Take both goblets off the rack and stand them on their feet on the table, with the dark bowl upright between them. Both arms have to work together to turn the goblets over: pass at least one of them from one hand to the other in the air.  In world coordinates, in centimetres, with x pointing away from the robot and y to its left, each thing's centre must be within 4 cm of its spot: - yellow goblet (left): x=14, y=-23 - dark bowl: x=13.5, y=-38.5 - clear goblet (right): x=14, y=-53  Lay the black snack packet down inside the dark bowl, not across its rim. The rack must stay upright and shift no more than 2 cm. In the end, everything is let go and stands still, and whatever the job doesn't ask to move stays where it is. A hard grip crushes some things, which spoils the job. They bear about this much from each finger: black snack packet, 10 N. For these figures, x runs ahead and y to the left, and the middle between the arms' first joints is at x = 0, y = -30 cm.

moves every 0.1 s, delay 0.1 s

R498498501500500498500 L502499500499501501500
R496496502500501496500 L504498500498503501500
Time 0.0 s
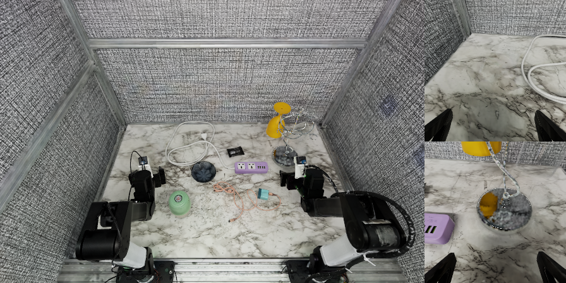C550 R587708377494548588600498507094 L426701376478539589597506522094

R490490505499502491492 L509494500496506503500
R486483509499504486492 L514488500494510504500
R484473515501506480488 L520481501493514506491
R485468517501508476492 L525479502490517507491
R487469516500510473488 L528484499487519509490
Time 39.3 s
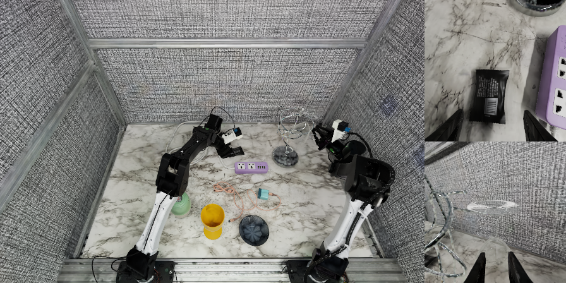C550 R614675415449488585584512553026 L523712411564575520529500404069

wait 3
L501502500
L502504500
L503509501
L505513502499499500500
L507516504
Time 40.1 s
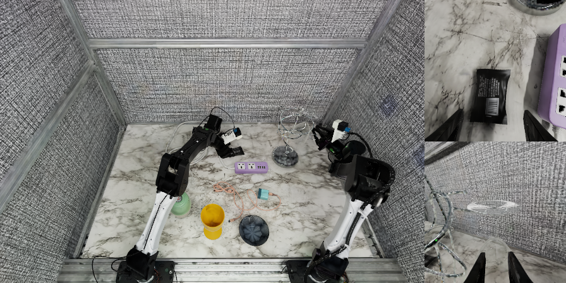C550 R614675415449488585584512553026 L523713412564574519529501404069

L508517505
L509515506
L509513506
L509510505
L509508502
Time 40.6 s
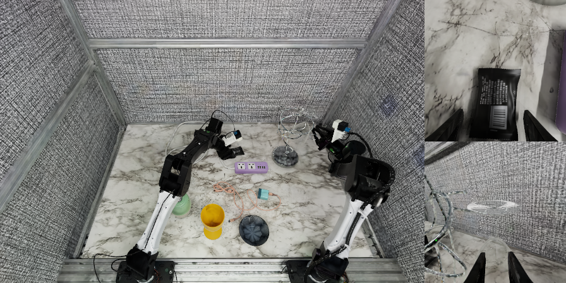C550 R614675415449488585584512553026 L524720415564574520529500404069

L508506500
L508505499
L507503499
L505502499
L504502498499498501495
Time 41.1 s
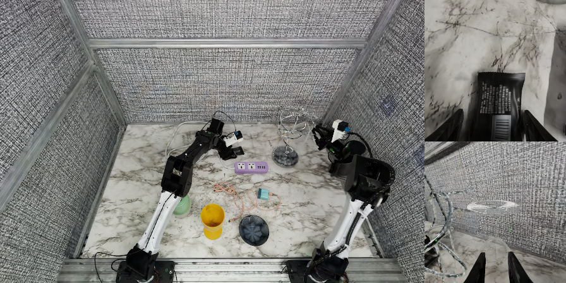C550 R614675415449488585584512553026 L526722416564574520529501404069

L503502497499498501495
L503502497499498501495
L503503496499499501495
L502502496499499502495
L500502497499499502495
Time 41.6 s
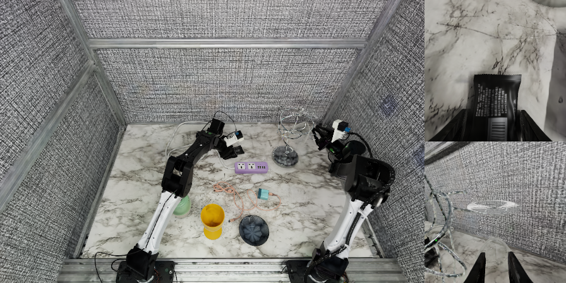C550 R614675415449488585584512553026 L526722416565573520529501404060

L499502497499499502495
L498502497499499502495
L497502498499499502495
L497502499499500502495
L497501499499500502495
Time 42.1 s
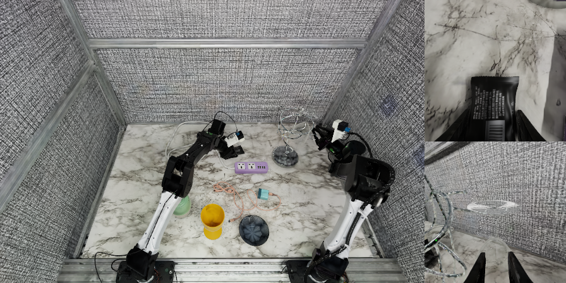C550 R614675415449488585584512553026 L527722415565573521530500405052

L497501499
L497501500
L497501500
L498501501
L499502501
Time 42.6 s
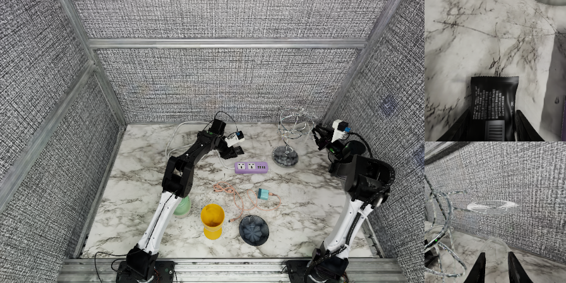C550 R614675415449488585584512553026 L527722415563575520531500405051

L500502502
L501502502
L502502502
L501499500
L501496499
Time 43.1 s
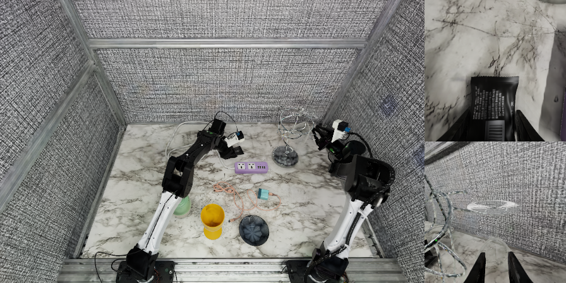C550 R614675415449488585584512553026 L526722414562576520530500405051

L499488496
L498481492
L496469488
L495457485
L497448487
L499440490504500497500
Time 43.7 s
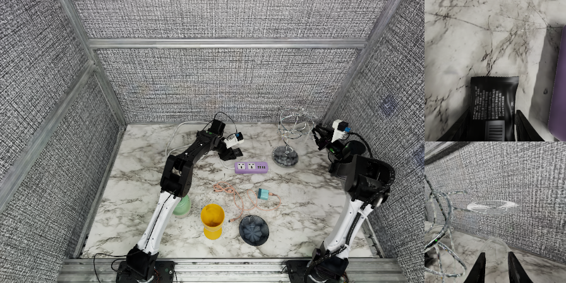C550 R614675415449488585584512553026 L525721411561577517530497405051

L501441494506500496500
L501448496505500496500
L502460498505500497500
L502470498504500497500
L502471500504500497500
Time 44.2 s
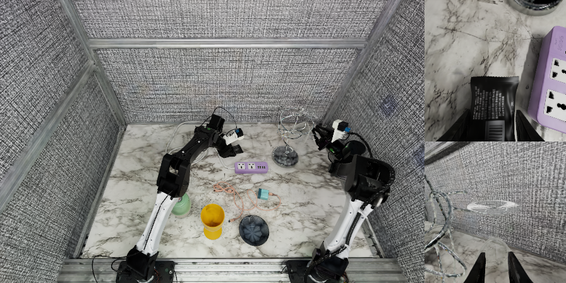C550 R614675415449488585584512553026 L524712409562577518530498405051

L503471500504500497500
L503469501505500497500
L503469501505500497500
L504470502505500497500
L503475501504500497500
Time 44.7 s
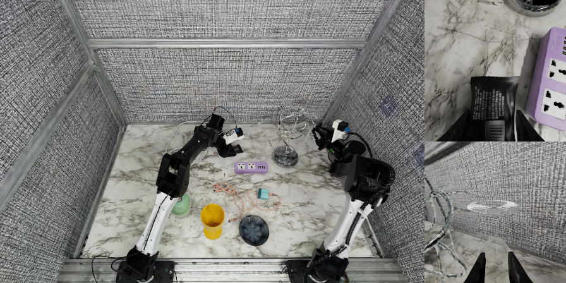C550 R614675415449488585584512553026 L524709409562576518530498405051

L503487500
L502498499
L502506499
L502507499
L501506500
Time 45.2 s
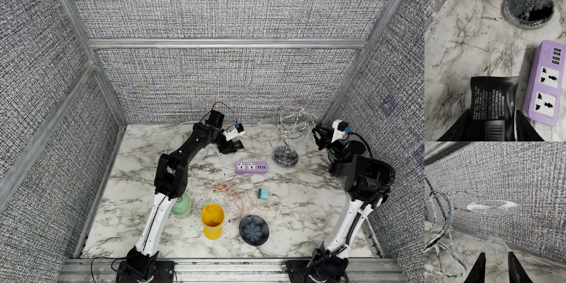C550 R614675415449488585584512553026 L524703409563574521530501405051

L501505500
L501505500
L501505500
L500505500
L500505500
L500505500
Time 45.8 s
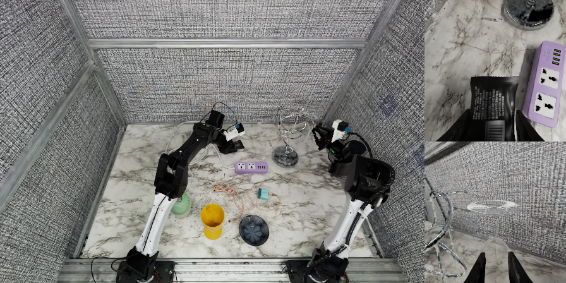C550 R614675415449488585584512553026 L524703409564574521530501405051

L500505500
L500503497
L500502493499499501500
L501497485499497501500
L503486477500495501500
L505464473503493501500
L507446475507492500500
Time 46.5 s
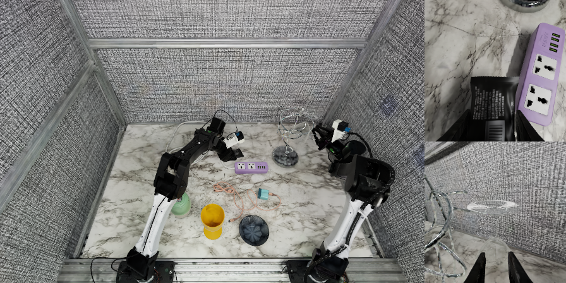C550 R614675415449488585584512553026 L524712401561578515532493405051

L506442476509490499500
L503450474507489500500
L501463472505488501500
L500470471503487502500
L500476469503487503500
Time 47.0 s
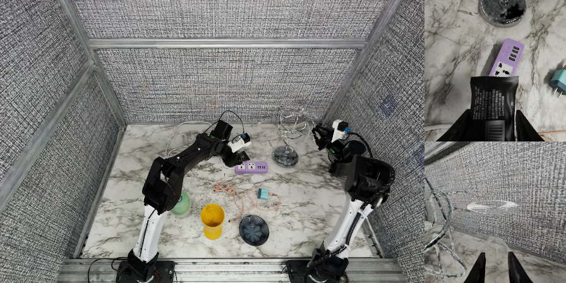C550 R614675415449488585584512553026 L528698386559578521539495408051

L500478469503486502500
L500480468504486502500
L499481468504486502500
L499482469504485502500
L499482470504485501500
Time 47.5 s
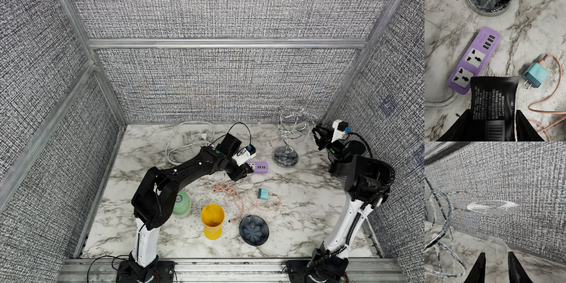C550 R614675415449488585584512553026 L530696368553582524548495413051

L499483470504485501500
L498484470504485501500
L498485469504484501500
L497486469504484501500
L497486469504484501500
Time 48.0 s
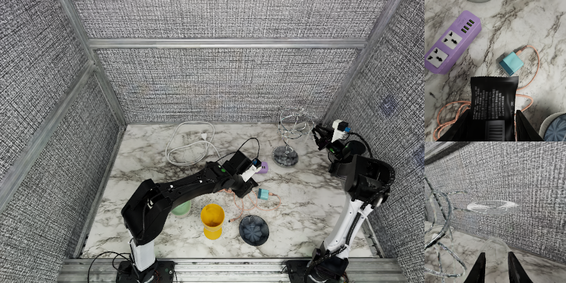C550 R614675415449488585584512553026 L532695350547584528558495418050

L496487469503484502500
L495490469503483502500
L493494468502483503500
L491499468502483503500
L491501469502483504500
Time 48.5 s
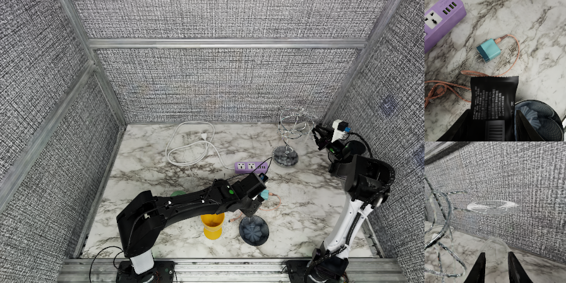C550 R614675415449488585584512553026 L535695333542585532566495425050

L489498484503486503500
L489497487504487502500
L488498489504487502500
L488499488504488503500
L490496491504491502500
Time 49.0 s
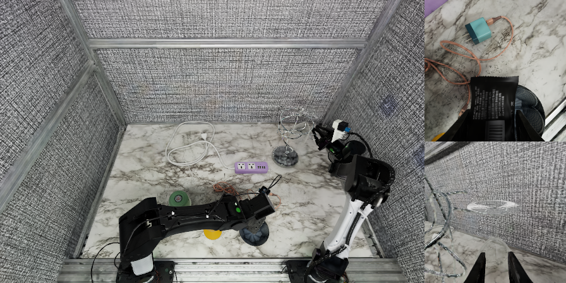C550 R614675415449488585584512553026 L536698321536587534574496433050

L490496495504491502500
L489497499504491503500
L490497497505492503500
L491497497505493503500
L491498499505494503500
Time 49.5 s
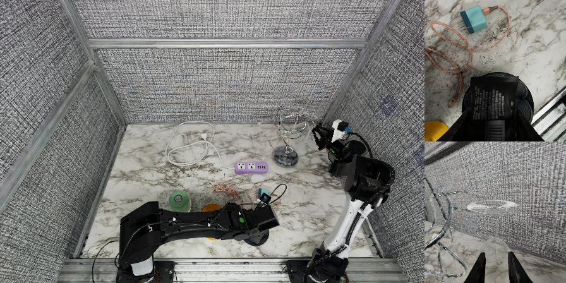C550 R614675415449488585584512553026 L536699315535587535577495437050

L491498503505494503500
L491499503505494504500
L491499502505494504500
L491500502505495504500
L492499504505496504500
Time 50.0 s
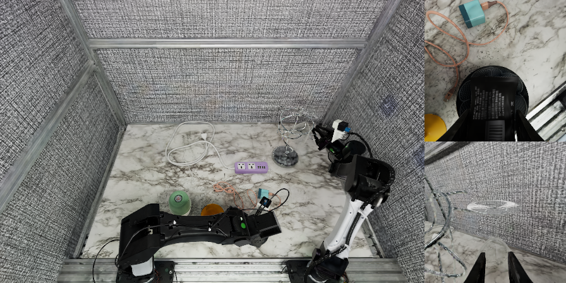C550 R614675415449488585584512553026 L536699312533587536579495439050

L492499507505496504500
L492499509505496504500
L492498509505497504500
L493498509505497503500
L493498509505497503500
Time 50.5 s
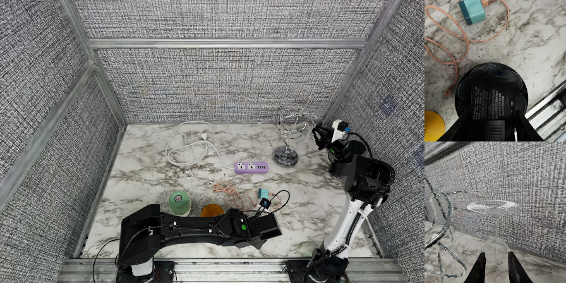C550 R614675415449488585584512553026 L536699311532587536580495440050

L494497508505497503500
L496498506504498502500
L498498504
L501498502
L502498501
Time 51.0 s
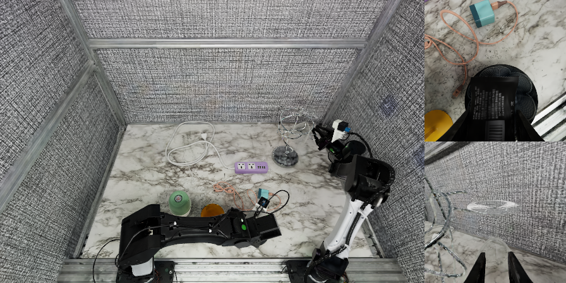C550 R614675415449488585584512552026 L533699313529587541582500442050

L502498500
L502499499
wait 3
L501502499
L502504499
L504509498
L506513497
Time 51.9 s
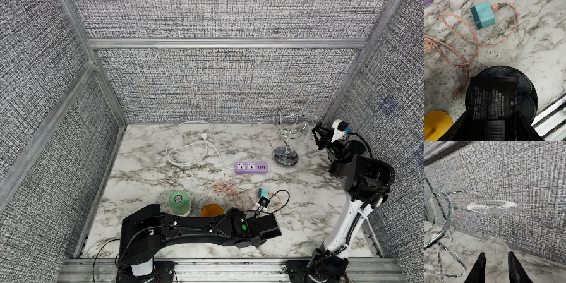C550 R614675415449488585584512552026 L534699313529586541582501442050

L507518496
L506519496
L503517497
L500517498
L499516499
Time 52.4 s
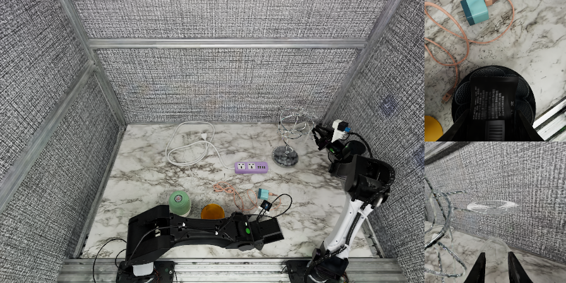C550 R614675415449488585584512552026 L536704312529586541581500442050

L499516499
L498514499
L498514499
L498514499
L497513499
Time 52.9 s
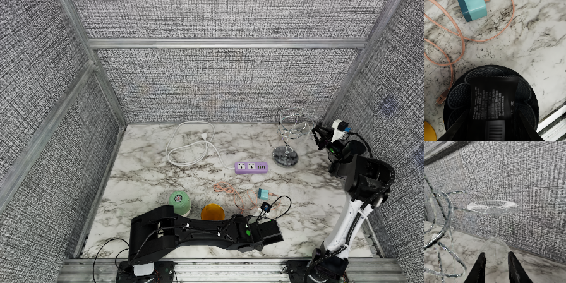C550 R614675415449488585584512552026 L537707312530586541581499442050

L496512499
L496510499
L496509499
L496508499
L496508499500500501513
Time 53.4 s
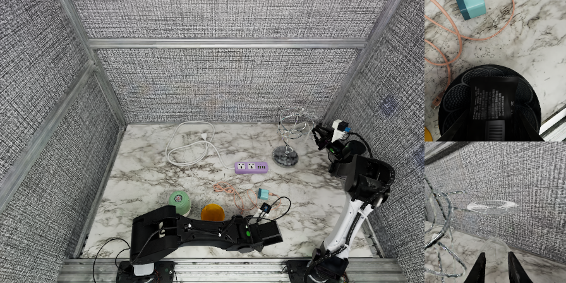C550 R614675415449488585584512552026 L537709312530586541581499442050

L496508500500500501513
L495508499500500501509
L496507499
L497504500
hold
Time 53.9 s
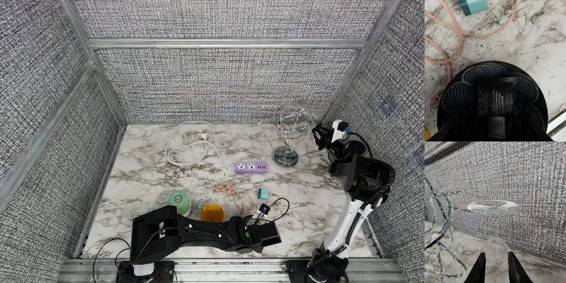C550 R614675415449488585584512552026 L536711312529586541581500442063

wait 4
R499499502 L499497500
R498499503500498500500 L499494499
R496498507501496500500 L498487497
R493498510501494501500 L497480496
R489500513500492501500 L496469496
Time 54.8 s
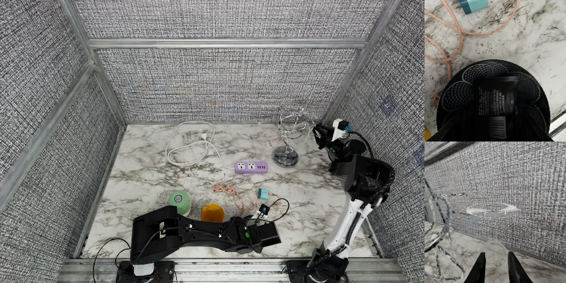C550 R614674416448487584584511553026 L536711312528587541581501442063

R486501514499490502500 L498458497
R486499513499489501500 L500448503503499495500
R486500512499489502500 L499446507505499494500
R488502510498490502500 L497448513507500494500
R488503509498490502500 L496449519508500494500
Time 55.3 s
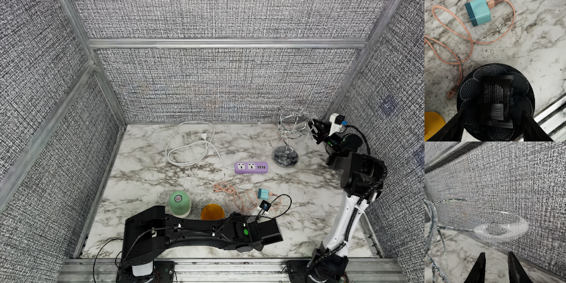C550 R610673422440484579578510562026 L535700312530585543582500442063

R489503506498491501500 L497449522508500494500
R491502504498493501500 L498450524509500493500
R492502502499494501500 L499456520508501494500
R494502502499495500500 L499462516507501495500
R495503501499496500500 L500465513506501495500
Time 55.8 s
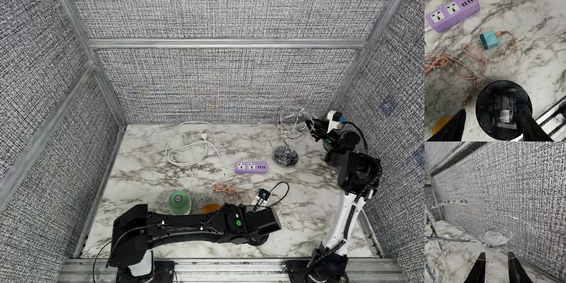C550 R608672425435484574573511567026 L534688318534580550582501443063

R495503500499497500500 L500466512505501495500
R496502500 L499468511504501495500
R496502501 L500469510504501495500
R496502501 L500470509504501495500
R497502501 L500473507504501496500
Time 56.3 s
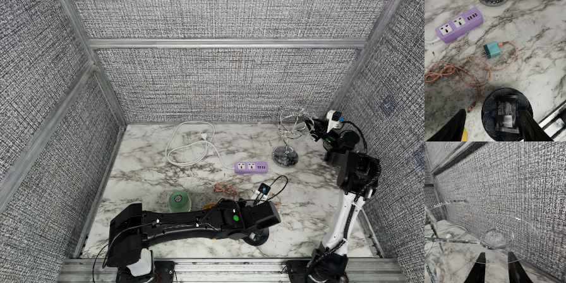C550 R607673425433484573572511569026 L534683321536577553582501442063

R498503500 L500475505503501496500
L500477504502500496500
R500501500500500500495 L499478504502500496500
R500500500500500500495 L500478504502500495500
R501500500500500500490 L500479504502500495500
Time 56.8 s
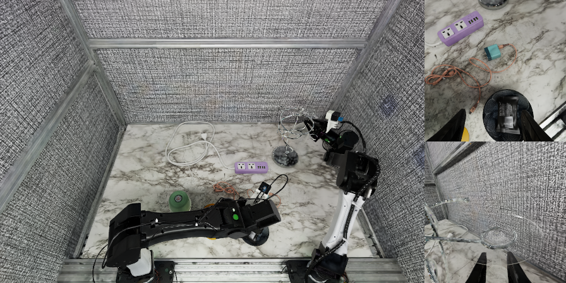C550 R607673425432485572571512569023 L534682322536576553581502442063

R500500500500500500490 L500481503502500496500
R500500500500500500491 L501488502
R501500500500500500493 L500497501
R501500500500500500495 L499503500
R501500500500500500495 L499504500
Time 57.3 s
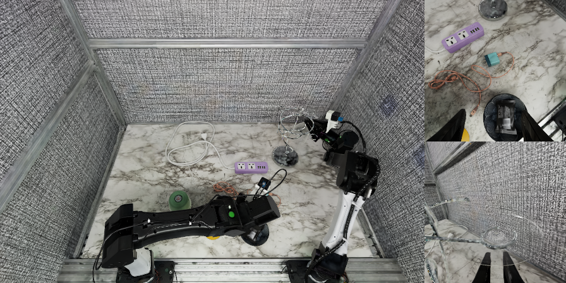C550 R607673425432485572571512570015 L535676323540573555581500442063

R501497500501500499505 L499504500
R500495500501499499500 L500503500
R500493500502499498500 L500503499
R501491500503499498500 L500503499
R501493500 L500503499
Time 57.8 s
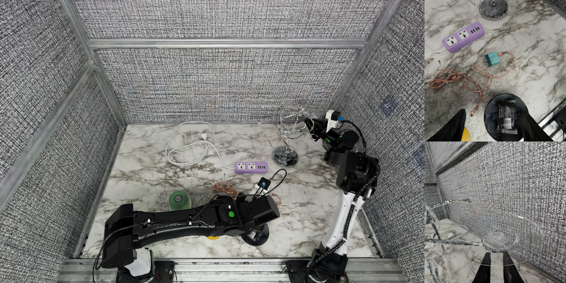C550 R606672425431485571570511570015 L534676323539574555581500442063

R501495500 L500503499
R500497500 L500503499
R501497500 L500503499
R501497500 L500503499
R501497500 L500503500
R500497500 L500503500
R500498500 L500503500
R500498500 L500503499
R500498500 L500503500
R501498500 L500502500
R501498500
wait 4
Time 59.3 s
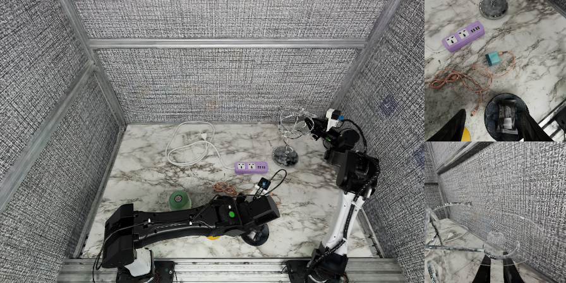C550 R606671425430484570570509571015 L534676323539574555581500442063

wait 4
R501500501
R502500502
R503500504
R504503505
R504506506
R504510507497500501500
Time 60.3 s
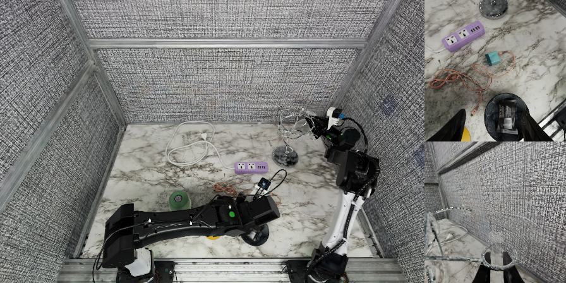C550 R607669426430483570570506571015 L534677323539574555581500442063

R504510508496500502500
R503509510496500502500
R503509511496501502500
R503510512496502502500
R507510512496507502500
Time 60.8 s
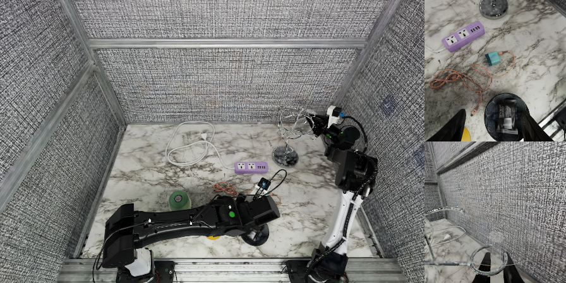C550 R608669428430483570570505571015 L534677323539574555581500442063

R511509513496511502500
R517508510496517502500
R521507505497522502500
R526502494498526502500
R530490486501528500500
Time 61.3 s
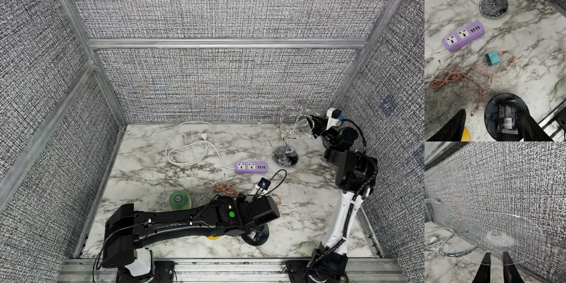C550 R612674431442484580580510560015 L534677323539574555581500442063

R529489476501526499500
R528489469501525498500
R523489462500521498500
R517487458501518497500
R508486456501513496500
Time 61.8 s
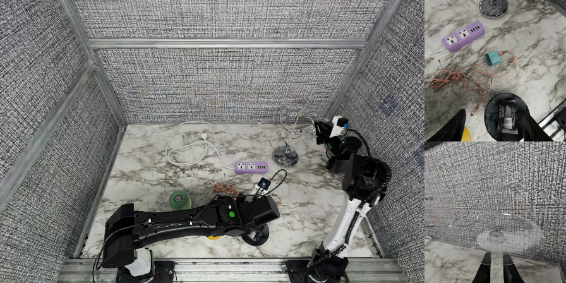C550 R619675421467488594593514535015 L534677323539574555581500442063

R502485455501511496500
R499485453500509495500
R498485453500508495500
R498486453500508495500
R498491453498508496500
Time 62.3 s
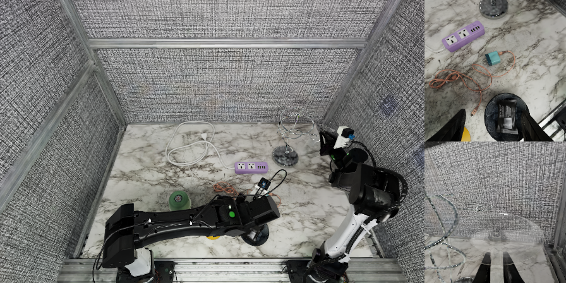C550 R619672404478493597597512523015 L534677323539574555581500442063

R496496453496507497500
R494497454495506497500
R490499457492505497500
R485501459490504498500
R480504461486502498500
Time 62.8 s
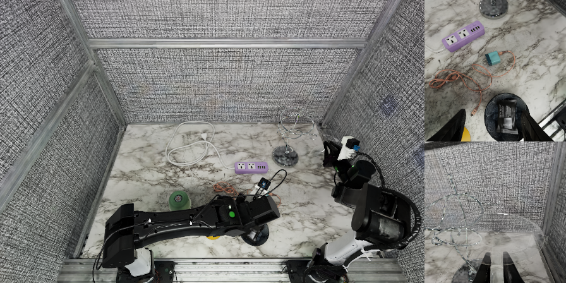C550 R615668386484497599598509516015 L534677323539574555581500442063

R475509462483501498500
R473515465481501500500
R469521467479500503500
R470526474478501509500
R471528480477503513500
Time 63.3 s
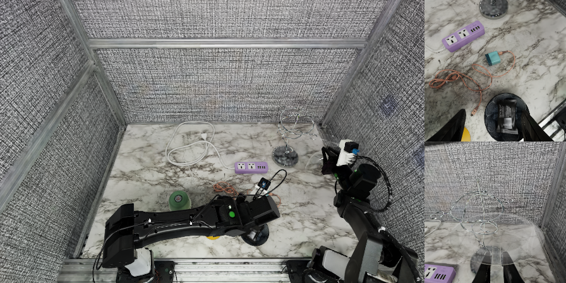C550 R605661373485508599599507514015 L534677323539574555581500442063

R472525488479505519500 L498498502501501498500
R474518493481507523500 L495496504502502497500
R477507497484509526500 L489492508505504493500
R478498499487510527500 L482485512507506489500
R478494499489511527500 L478473517511509483509
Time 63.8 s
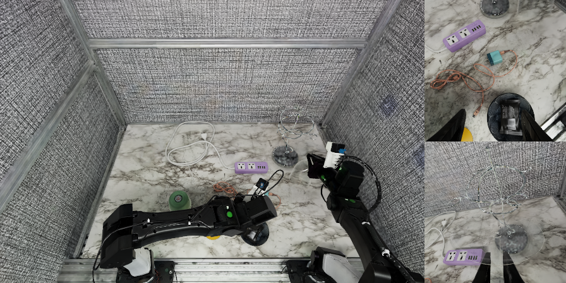C550 R592667370483527595595532508015 L532678324540573555580501441063

R477493499489511527500 L479464520514512479509
R477493498489511528500 L481462521516514477509
R478492499489511528500 L483462520517516477505
R478494499489511528500 L485462518518517477507
R477495500489511528500 L485461516519518477505
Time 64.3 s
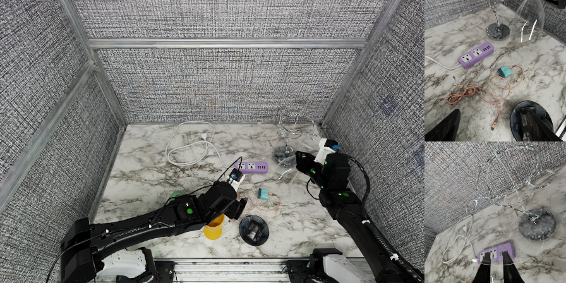C550 R580664371481534592580560494015 L518671334558556560575494434077

R476497501488511528500 L486460514520519477507
R476496501488511527500 L486458513521519477505
R477495501489511527500 L486457511521520477507
R476494500489511527500 L485457509522521477505
R476494500489511527500 L488458507522522477506
